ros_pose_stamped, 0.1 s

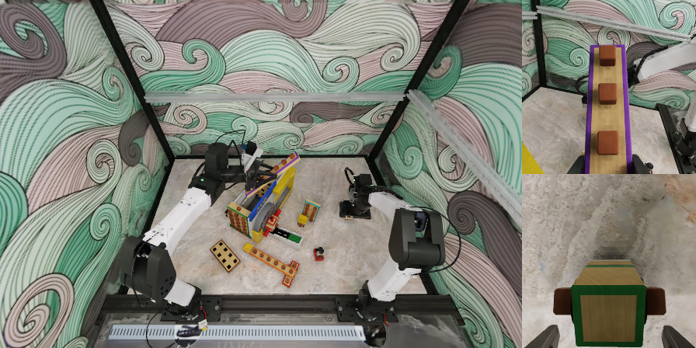R 351 -334 40, 20 -2 -98, -9 -100 0, 75. L 329 23 357, 12 -99 -10, -98 -13 17, 31. Camera -116 52 876, 65 1 -76, 0 -100 -1
right_pose: {position: {x: 0.3511, y: -0.3343, z: 0.0405}, orientation: {x: 0.994, y: -0.046, z: 0.101, w: 0.004}}
right_gripper: {position: 0.0753}
left_pose: {position: {x: 0.3292, y: 0.0229, z: 0.3573}, orientation: {x: 0.595, y: -0.443, z: 0.460, w: 0.488}}
left_gripper: {position: 0.0312}

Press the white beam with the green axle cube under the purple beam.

right_pose: {position: {x: 0.3511, y: -0.3343, z: 0.0295}, orientation: {x: 0.994, y: -0.044, z: 0.102, w: 0.004}}
left_pose: {position: {x: 0.3292, y: 0.0228, z: 0.3573}, orientation: {x: 0.595, y: -0.443, z: 0.460, w: 0.488}}
left_gripper: {position: 0.0000}
